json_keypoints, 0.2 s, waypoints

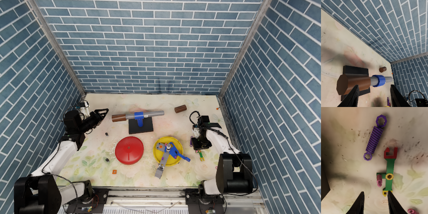R 244 -297 67, 3 4 -100, 18 -98 -4, 34. L 381 246 231, 83 -48 -27, -5 -54 84, 46. Camera -108 -59 899, 63 -1 -78, 0 -100 2
{"right": {"points": [240.2, -301.8, 187.0, 239.3, -270.1, 68.1, 248.9, -323.4, 66.2]}, "left": {"points": [280.8, 304.5, 263.4, 379.2, 228.6, 258.7, 382.2, 264.2, 203.7]}}

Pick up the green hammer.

{"right": {"points": [240.9, -303.4, 186.3, 235.7, -275.5, 66.6, 245.4, -329.0, 66.0]}, "left": {"points": [280.9, 304.5, 263.3, 379.3, 228.5, 258.9, 382.3, 264.5, 203.3]}}
